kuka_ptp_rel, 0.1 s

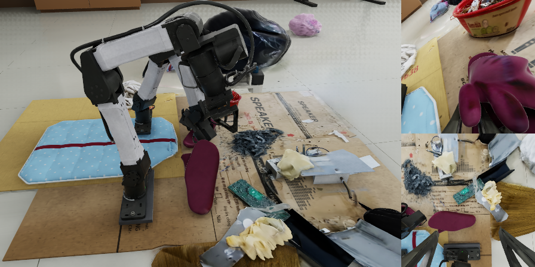R joints -14 78 98 -85 -6 -10, 273 -268 314, 42 1 -91, -2 -100 -3, 92. L joints -43 120 59 -73 -44 -116, 219 176 47, 12 84 -53, 85 -36 -38, 18. Camera 132 -910 687, 9 84 -54, 99 -10 0

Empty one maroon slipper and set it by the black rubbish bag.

L: PTP_REL {A1 0.01, A2 -0.93, A3 0.31, A4 -1.08, A5 -0.10, A6 -0.02}
L: GRIP(0.0)
